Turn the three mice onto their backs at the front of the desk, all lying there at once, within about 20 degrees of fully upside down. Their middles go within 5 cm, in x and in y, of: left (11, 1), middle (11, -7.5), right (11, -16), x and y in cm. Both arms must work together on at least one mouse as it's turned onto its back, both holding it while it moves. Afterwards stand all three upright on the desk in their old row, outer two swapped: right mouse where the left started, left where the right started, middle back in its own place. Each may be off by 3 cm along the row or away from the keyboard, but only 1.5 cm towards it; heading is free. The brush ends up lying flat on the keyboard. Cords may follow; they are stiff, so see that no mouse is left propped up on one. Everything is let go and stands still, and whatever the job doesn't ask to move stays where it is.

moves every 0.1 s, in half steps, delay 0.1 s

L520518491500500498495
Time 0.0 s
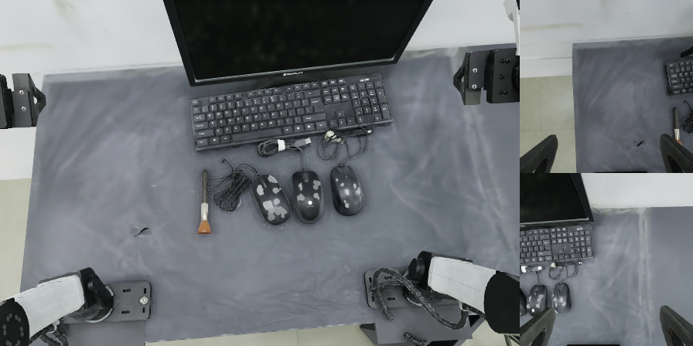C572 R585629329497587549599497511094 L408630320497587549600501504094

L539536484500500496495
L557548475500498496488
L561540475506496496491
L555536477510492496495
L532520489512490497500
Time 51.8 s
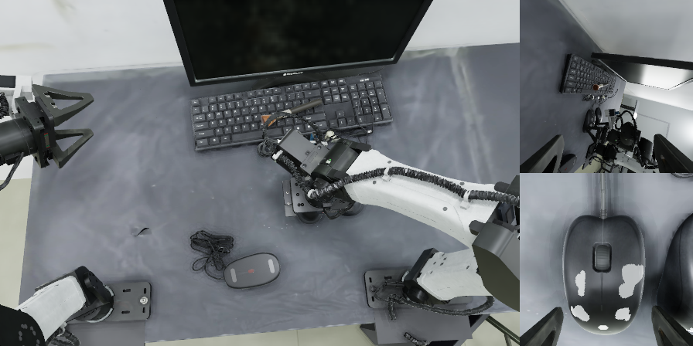C572 R526699298496600503599504514080 L430651323571545554534411530082

R490516508494498492500
R488516509494498492500
R490512508496498494500
R492506506
R492502506
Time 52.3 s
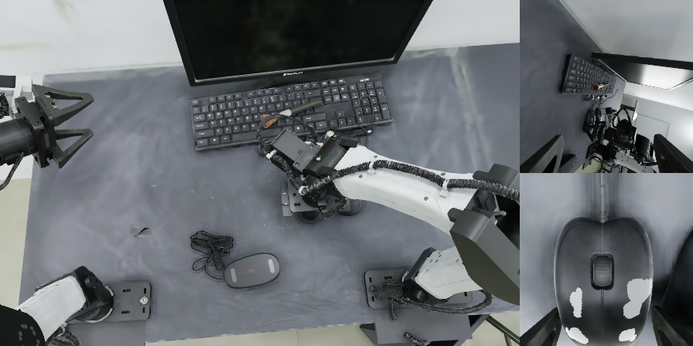C572 R526702299499600500599501514080 L430651323571545554534411530082

R492502506
R492502506
R492502506
R494502504
hold
hold
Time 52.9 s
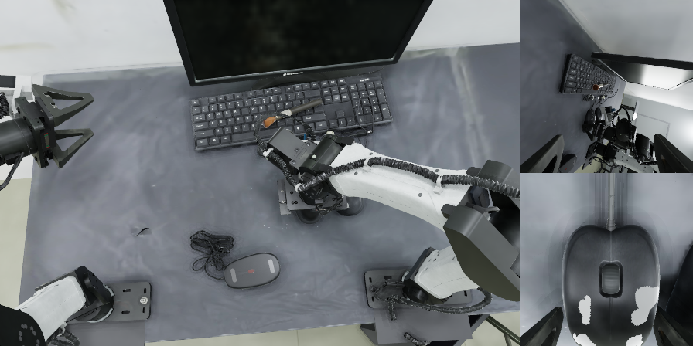C572 R525702300499600500599501514080 L430651323571545554534411530082

hold
R504500498
R504500498
R504500496
R504500498
R504500496
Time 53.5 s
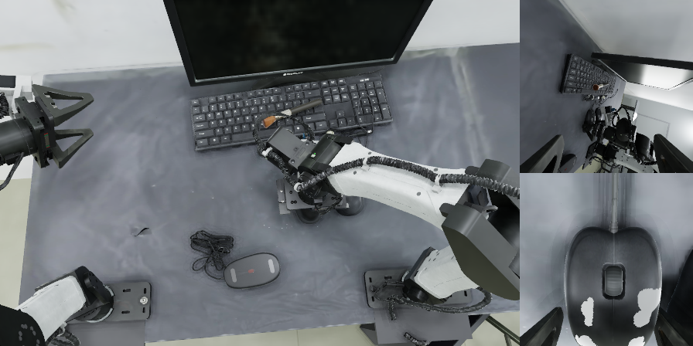C572 R525702300499600500599501515080 L430651323571545554534411530082

R504500498
hold
hold
hold
hold
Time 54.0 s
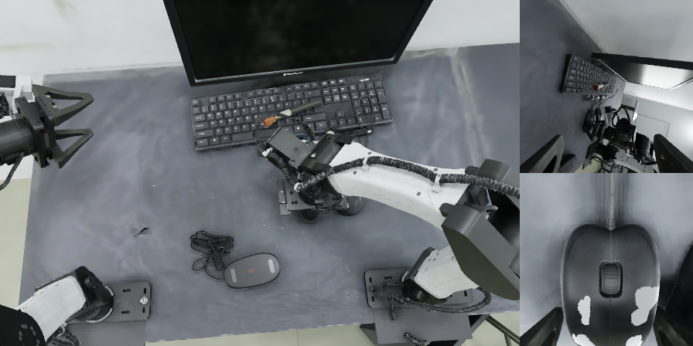C572 R525702299500600499599500515080 L430651323571545554534411530082

R500500500500500500468
R500500500500500500468
R500500500500500500484
R498500500500500500487
R498500500500500500488
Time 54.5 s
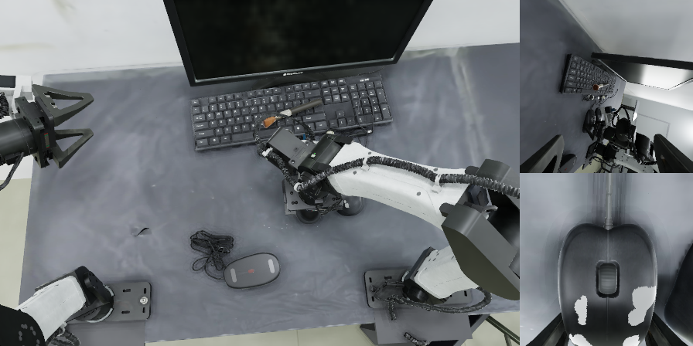C572 R525702299500600499599500515062 L430651323571545554534411530082

R498500500500500500488
R498478500506500508490
R498456502513500515490
R494428500515500529490
R492406498516500539490
R498424494510500534490
R497434488500500536490
R491438484492498540490
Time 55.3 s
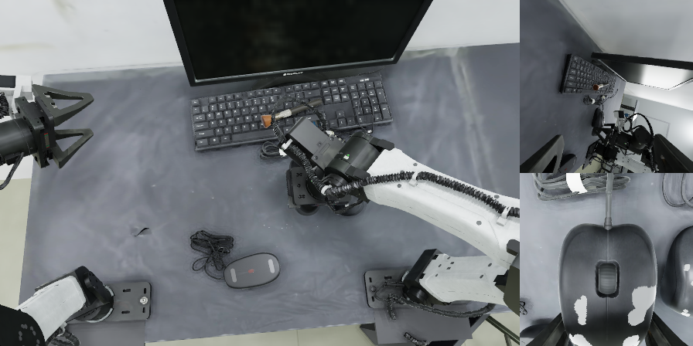C572 R523687301480598508597518515062 L430651323571545554534411530082

R481436485492498550490
R471436485493496556490
R463446484495494560490
R459454484495492562490
R451454488497492566490 L526502493502506496500
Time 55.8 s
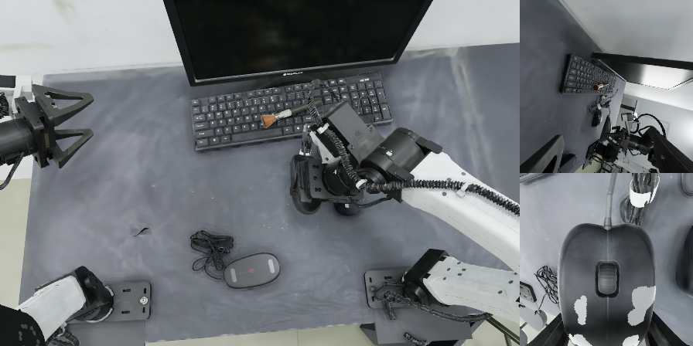C572 R522678298453588501588547510062 L430651323571545554534411529082

R446444497501492570490 L551504486504512492500
R446442501503492568490 L577508476505516486500
R448442500505494564490 L593514472503520480500
R452444500505494558490 L591512474501520476500
R454442500505496560490 L589506480503520474505
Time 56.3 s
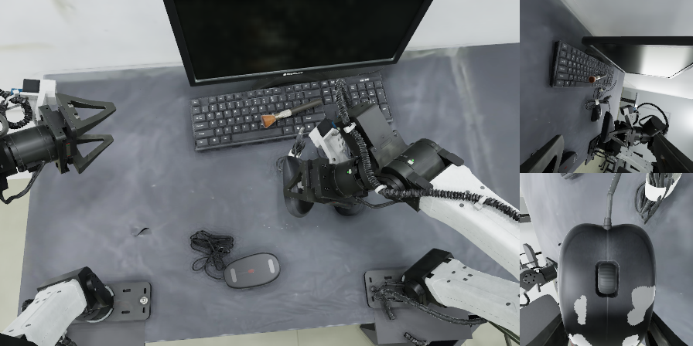C572 R517673297431573497572569508062 L443652319578540549534408522082

R456438504505496562490 L591504480503520474505
R462440504507496556490 L577500482503516476500
R460434504507496558490 L577496482503516476500
R458428502509496562490 L579496484505518476500
R464434502509496556490 L569500485503516480500
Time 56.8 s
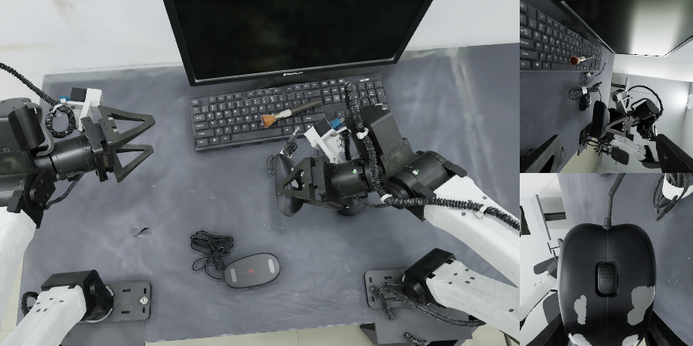C572 R512670297416554496554584504062 L459654314587529539525404515087

R466428502509496558490 L569500487503514482500
R466422504511496560490 L573498487505512482500
R472428501513496553490 L564502489505510484500
R474426499513496553490 L564504491505508484500
R476422497514494553490 L570504495505508482500
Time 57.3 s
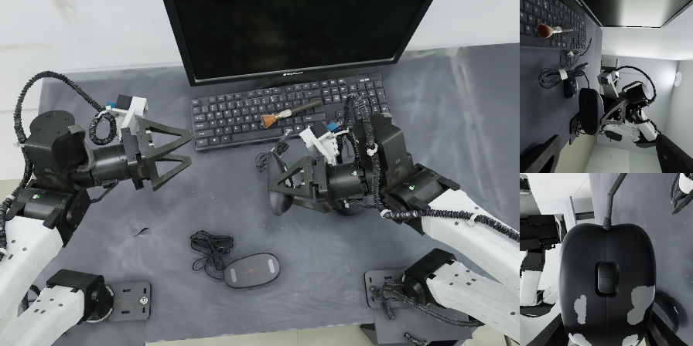C572 R508666297406534496534594499062 L473654310594518528516402509087

R480428495514494547490 L566510493503508484500
R482432493514494543490 L562508493503508484506
R484438493514494539490 L552502498505504486506
R486446491514494535490 L552502494505504486500
R487448487515492531490 L544504494505502488500
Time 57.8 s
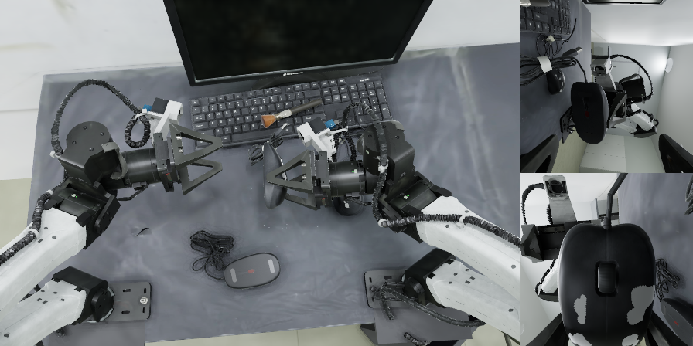C572 R505661299401516498516599497062 L488655306598510517509401505092

R491450484515492529490 L532506499504500490500
R493454484515492525490 L524506499502498492500
R495460482515492523490 L520508499500498494500
R497464480515492521490 L520512497498500494500
R497466480515492519490 L520516497
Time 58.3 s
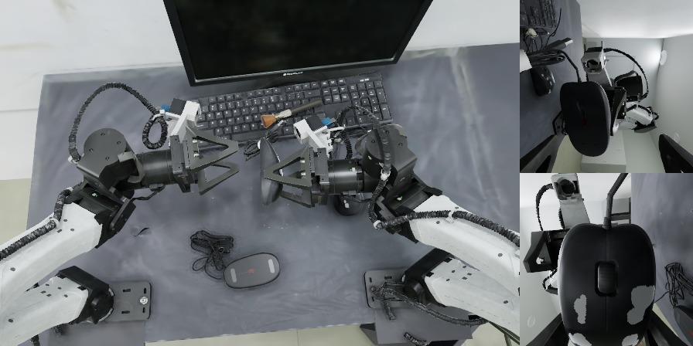C572 R504658299400509498509600498062 L492654306599505515505400502092

R499466480515492519490 L520516497498500496500
R499468480513494519490 L520514495498500494500
R499470480513494517490 L516514497
R501472480513494515490 L510514498
R501472482515494513490 L504512500
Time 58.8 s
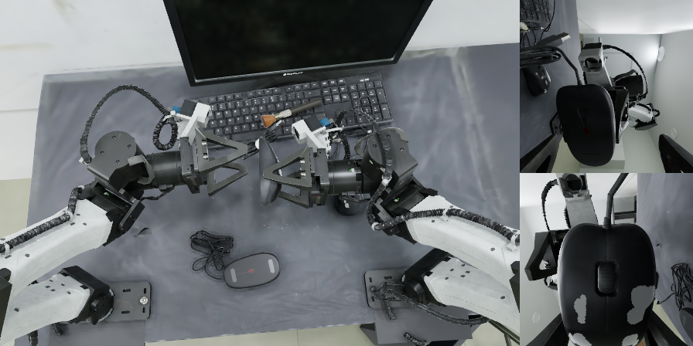C572 R504657299400506497506600498062 L495655305599503513503400501092

R501474482515494513490 L502514500
R501474484515494511490 L502518500494496500500
R501474488513496511490 L502518500494496500500
R502476494512498509490 L502518498494496500500
R502480496510500508490 L500510500
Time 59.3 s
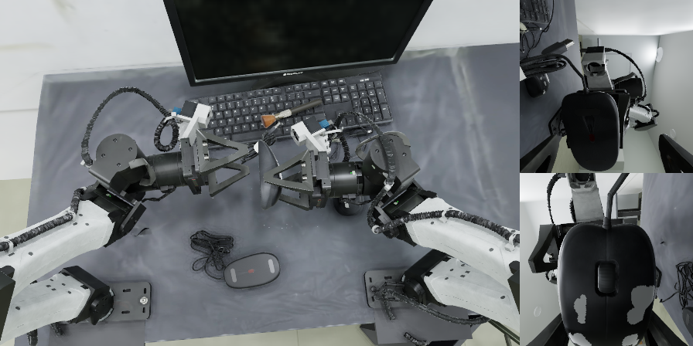C572 R504656297400502495502600501062 L496656305599503514502400502092

R500486498506500506490
R500490500
R500494500
hold
hold
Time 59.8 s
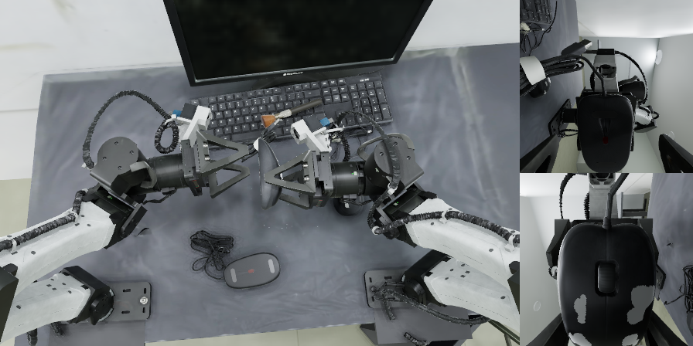C572 R504654296400500495499600504062 L496656305599502515502400503092

hold
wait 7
L520502499500506502500
L534502500500510502500
L544498500502512500500
L538480504506510498500
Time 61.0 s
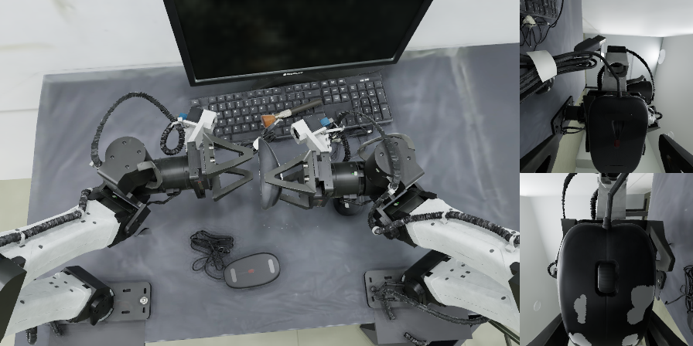C572 R504654296400500495499600504062 L499660304599506511505400507092

L532470507510508494500
L528466509512506493500
L528472507510506494500
L528470507510506496500
L528470507510506494500
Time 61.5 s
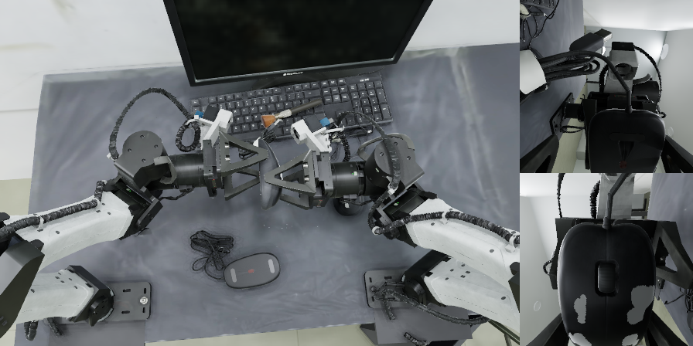C572 R504654296400500495500600504062 L504660304600506507505400507092

L526470507510506494500
L524476507508504496500
L518474505508504496500
L514472505508502496500
L510474508508502496500
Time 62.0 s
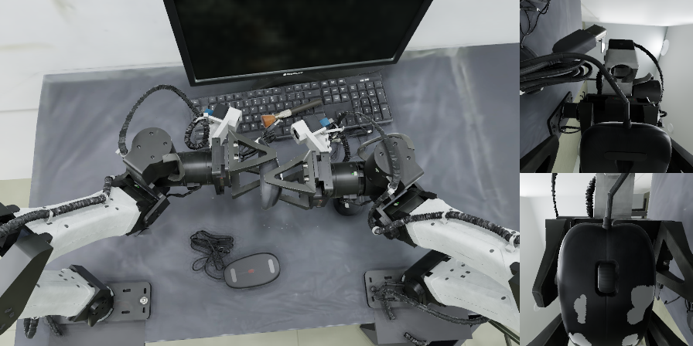C572 R504654296400500495500600504062 L506659304600505505505400506092

L510478506508502496500
L510478506508502496500
L510478506508502496500
L508480504506502496500
L504488502
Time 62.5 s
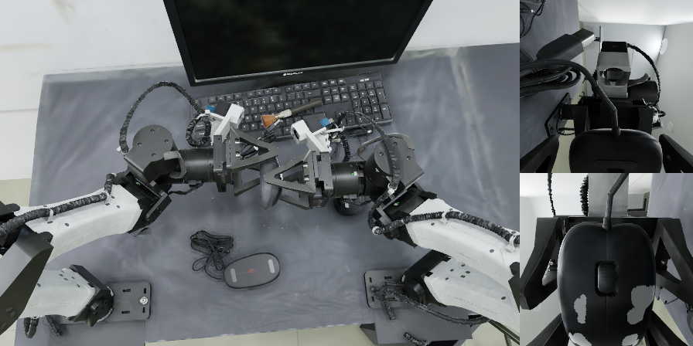C572 R504654296400500495500600504062 L507657305600503504503400504092

L502496500
hold
hold
L500496498
hold
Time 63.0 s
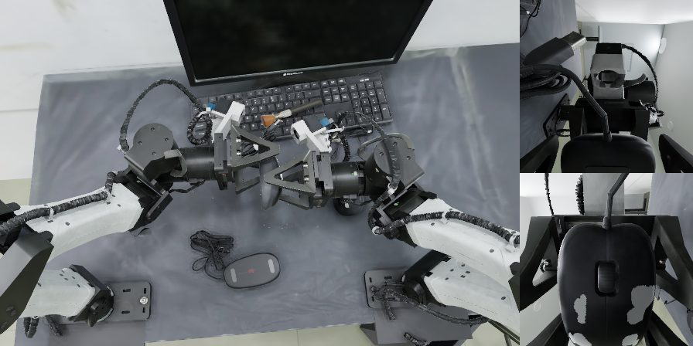C572 R504654296400500495500600504062 L508657305600503504503400504092

hold
hold
L500498500502500500460
L500498500502500500460
L500498500502498500474
L500498500502498500487
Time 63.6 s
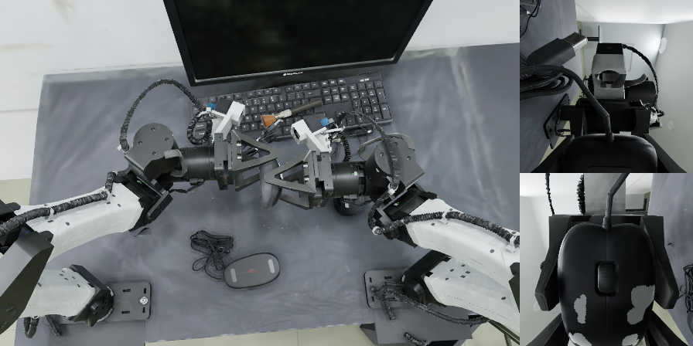C572 R504654296400500495499600504062 L508657305600503504503400504061

L500498500502500500487
L500498498502500500487
R500502500500500498524
R500502500500500498524
R500502500500500498516
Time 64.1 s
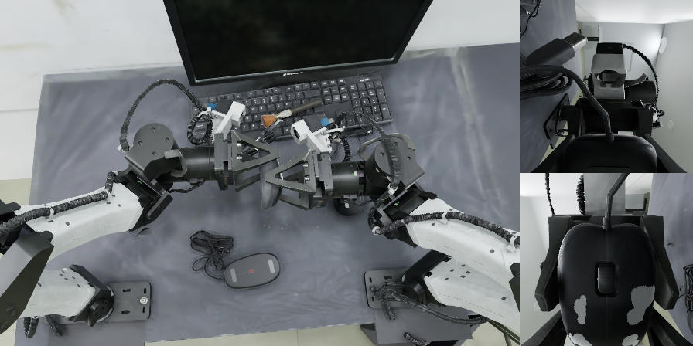C572 R504654296400500495500600504084 L508657305600503504503400503061

hold
L498498502
L498498502
R522498503506508504500
R546496506510518506500
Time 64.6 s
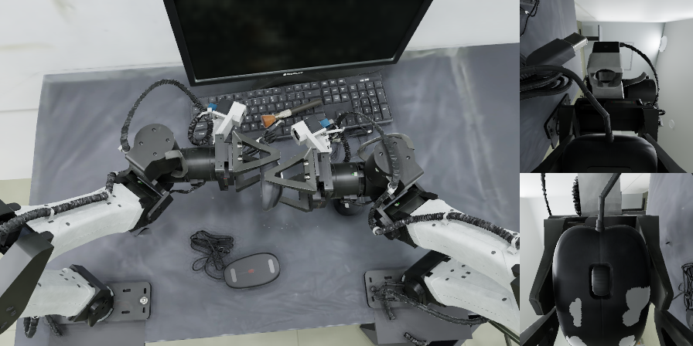C572 R504654296400501495500600503084 L508657305600503504503400502061

R573500511510524502500 L502502502498500506490
R585500520512528497500 L504506502497500512490
R565506517506520494500 L506506502497500514490
R549524510495508486500 L510514500497498524490
R538536506487500479500 L516526497496498536490
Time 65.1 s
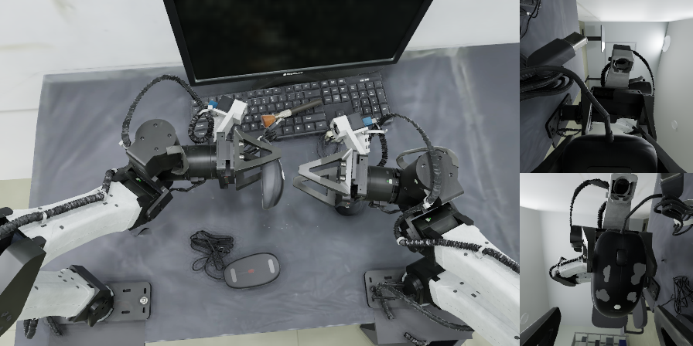C572 R517651298401498512500599514084 L509656305600507504507400501061

R541534510485498475500 L520536497494498546490
R540518508489496474500 L520548499493498554490
R538508506491494476500 L518562497489498561490
R540514502489494478500 L514572493487496565490
R540518498487494479500 L510576492487496569490
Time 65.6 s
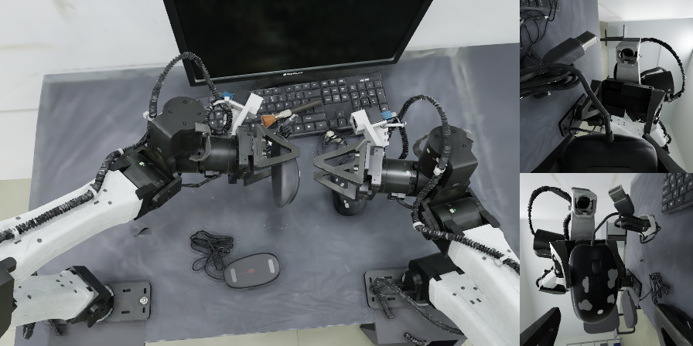C572 R525654303402514516516598510084 L514655306595530504531405499061

R540520496485494481500 L508584494485496571490
R540516496487494481500 L506592494485496573490
R542518496485494481500 L502596492485496573490
R550514498485494477500 L497592488485498573490
R558512499485496475500 L495586488485498573490
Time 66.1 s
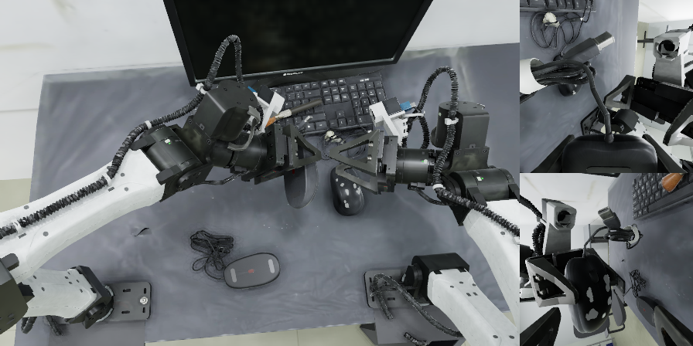C572 R534656307406531517532595504084 L520661306579560505560420501061

R570512503487498469500 L493580488487496571490
R578520504484500463500 L489578486487496571490
R560518495483498469500 L479572485487496559490
R562518495482498467500 L477574475487496559490
R570518499480500465500 L474578465487496561490
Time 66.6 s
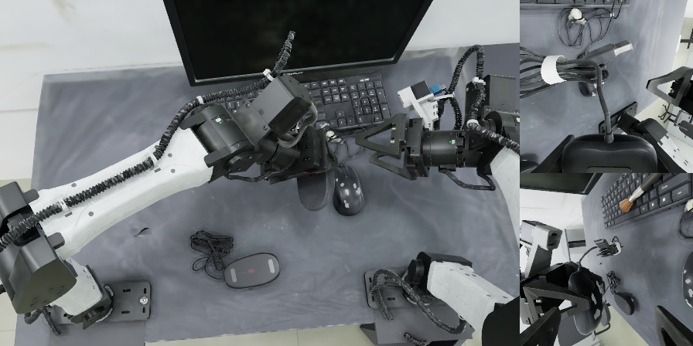C572 R547658312415550517551586502084 L524665306559581505581441503061

R562514503481502471500 L478568467488498553490
R564516505481504471500 L476576447487496555490
R568516505479504469500 L467582433487494559490
R562512507479506473500 L469574437488492553490
R552510504481504477500 L467576429488492553490
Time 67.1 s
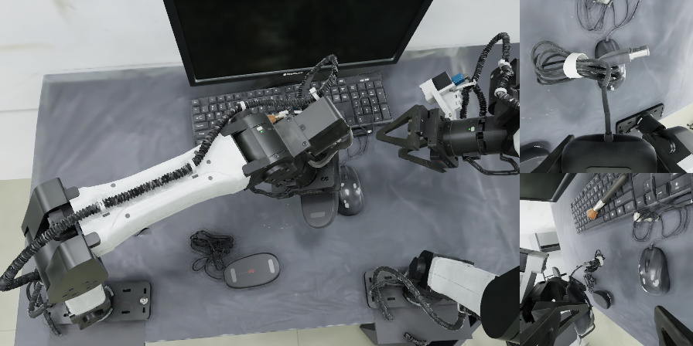C572 R560660317429568518569572497084 L526672296539592502592461500061

R540512496481504483500 L461576430489490555490
R538510496481504485500 L463576428491488554490
R528508497484506491500 L462584422491490554490
R518504493486504497500 L458588422493488554490
R510502492486504503500 L454590424495488554490
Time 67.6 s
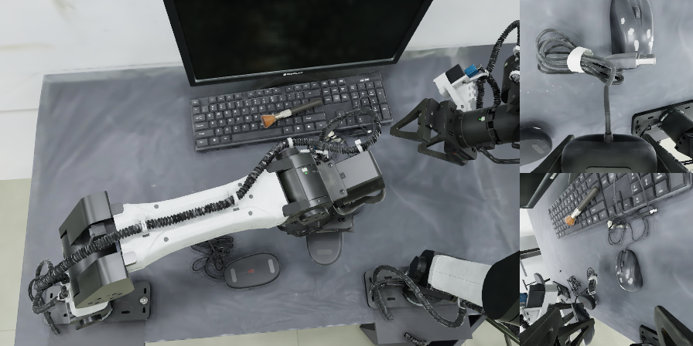C572 R565661318438576516577564494084 L527681282521598500598479500061

R506500492486504505500 L455588436496488546490
R504500494488504505500 L454584448496488540490
R504498494488504505500 L452576462498488536490
R504500494490504504500 L449578470498488536490
R502498496492502502500 L451580474498490534490
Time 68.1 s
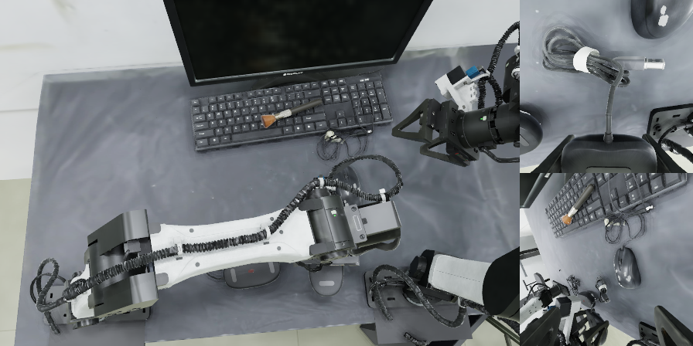C572 R566661317437577514576564491084 L528688272511599499599489502061

R500500496 L453572480497490532490
L453568486497492528490
L456564492499492526490
L456564492499492526490
L455564490499494526490
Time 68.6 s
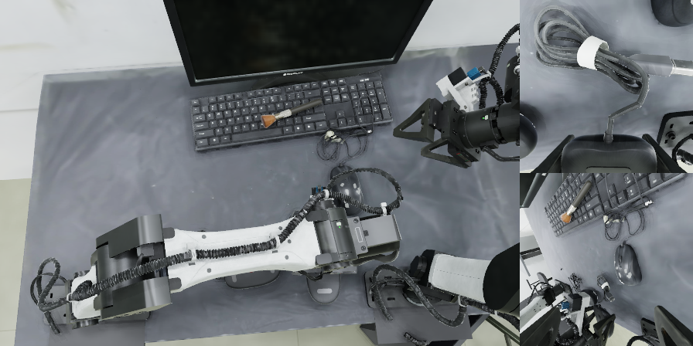C572 R566661317437576513576564489084 L527693270508600499600492503061

L455566490499494526490
L455568490499494526490
L456562492499494526490
L456556494499494526490
L456550494499494526490
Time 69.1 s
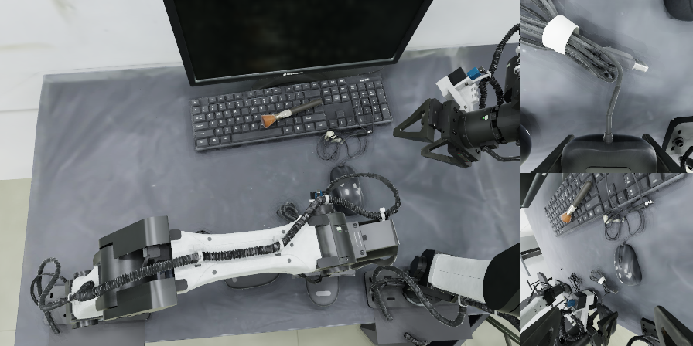C572 R566661317437576513576564489084 L527696269508600499600492503061

L454548494499494526490
L454548494499494526490
L454548494499494526490
L458542494499496522490
L466526496499496518490
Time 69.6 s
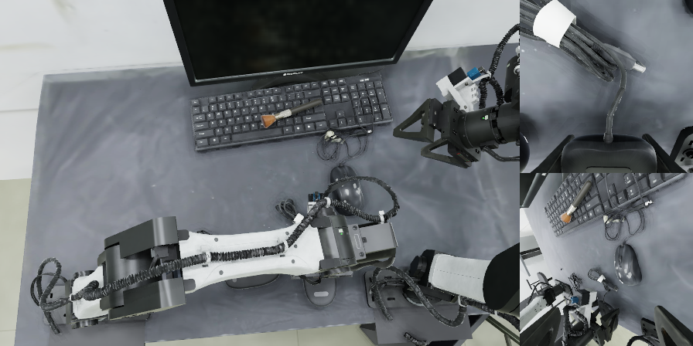C572 R566661317437576513576564489084 L525701268502600499600498505061

L476508497499498512490
L484498499500498508490
L488498499
L494498498
L498496500
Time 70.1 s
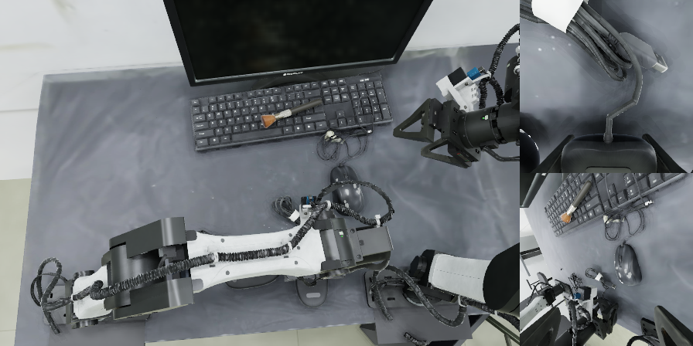C572 R566661317437576513576564489084 L522702268497600499600503507061

hold
L504498500
L504498502
L506498502
L506496502
L506498502
L506498502
L504498502
L504498500
L504498500
L504498500
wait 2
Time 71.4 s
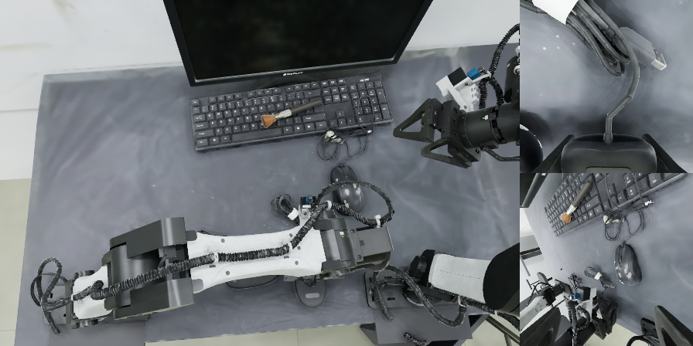C572 R566661317437576513576564489084 L522702268497600499600503507061

hold
hold
L500500500500502498515
L500500500500502498515
L500500500500502498512
hold
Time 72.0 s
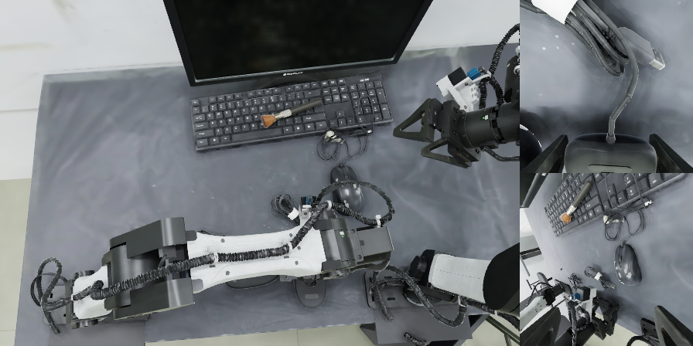C572 R566661317437576513576564489084 L522702268497600499600503507074

hold
hold
R492508494502498492500 L502474500500500492500
R488518491503494484500 L502448500501500486500
R481528485505492476500 L500418502501500482500
R479530481507492472500 L500392504503500480500
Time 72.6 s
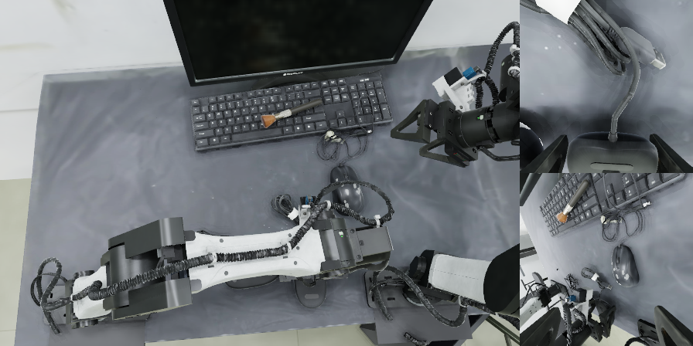C572 R564664316441580511579560493084 L522699268499600499600501507075

R481528483509494470500 L498384504503500482500
R483530485508494466500 L471400517503498478500
R485534487510494463500 L449416532505496472500
R490530490509496468500 L442436535505494472500
R492532490510498465500 L450446548504492462505
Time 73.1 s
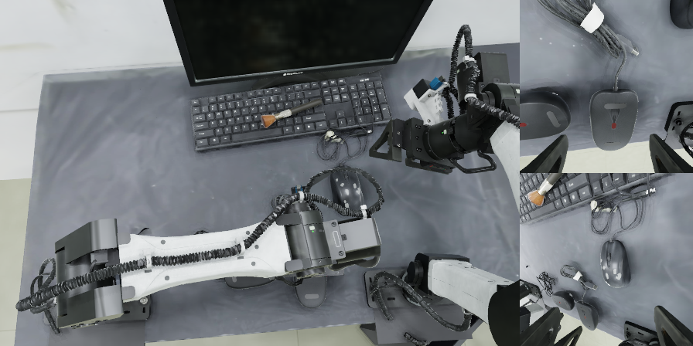C572 R558670312456589507590544504084 L514684270511599502599489508075

R492534492512498463500 L460454554506494456505
R492530492512498467500 L470464545504496460500
R494528494514500465500 L476454545506496454500
R492532496514500463500 L478450545508498448500
R494528496515500469500 L478458537506500454500
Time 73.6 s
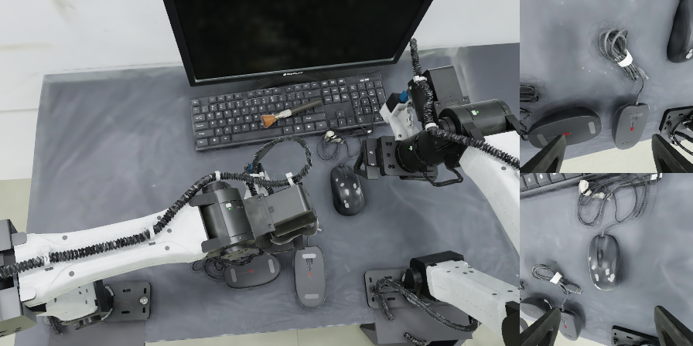C572 R553677308474596507596525514084 L502680279529595507595470513079

R488540495515500473500 L478450541506500452505
R482550491515500475500 L484450543508500450505
R475552489515500479500 L480456539506500452500
R478546495513504487500 L474450541508502450500
R482542503514508493500 L474442543511504445500
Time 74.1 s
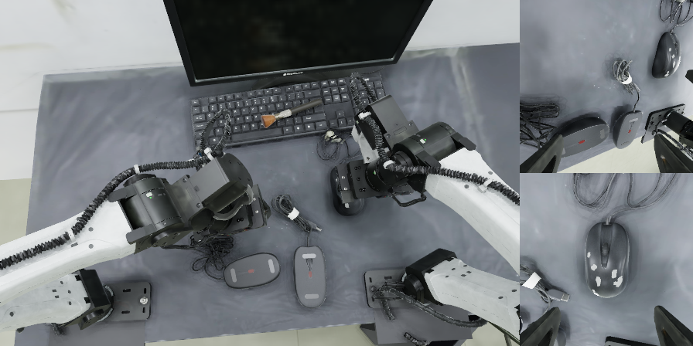C572 R547687303487599508597511522084 L491676287547587513585451518083

R486534507512508495500 L480446537512504451500
R492522508508506498500 L478442537514506449505
R499510512508508498500 L476442539514506447505
R502504510508506498500 L478448535512506453500
R504506506506506498500 L476442533516508451500
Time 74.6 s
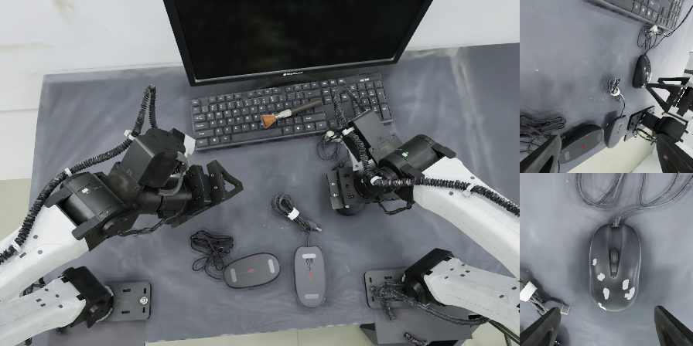C572 R545690303488599511597509521084 L480672296563575520571434523087

R504506504504504498500 L476436535518510447500
R504506504504504498500 L476440533518510451500
R504504502 L481440529520512453505
L487440521522514457505
L485442521522512459500
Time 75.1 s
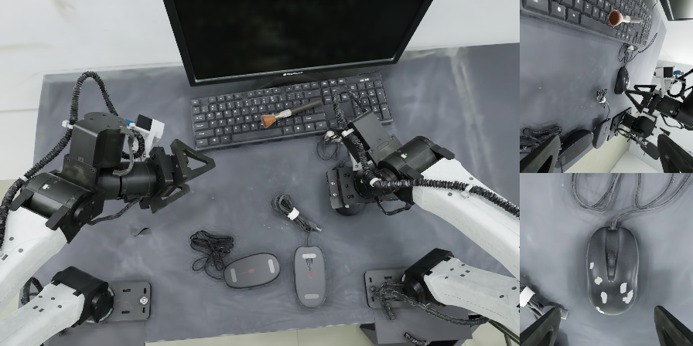C572 R545691303489599513598508520084 L472668304576560524555420525092

L489444517522512463500
L495446512523514469500
L496452510521512473500
L498458508519512477500
L496462508517510477500
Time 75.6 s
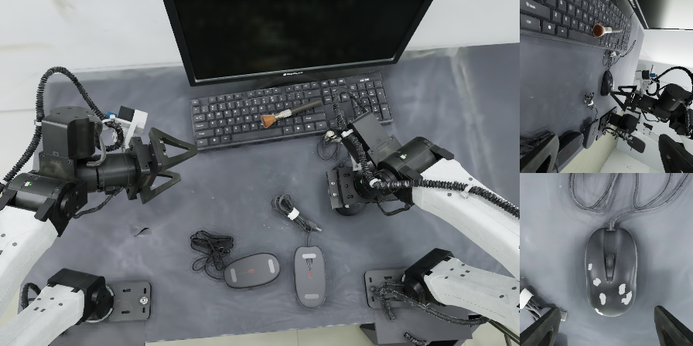C572 R546692303490599513598508519084 L468664307583549527544413522092

L496466508517510479500
L494470508515508479500
L496472508515508481500
L500474506515508483500
L504474504515510487500
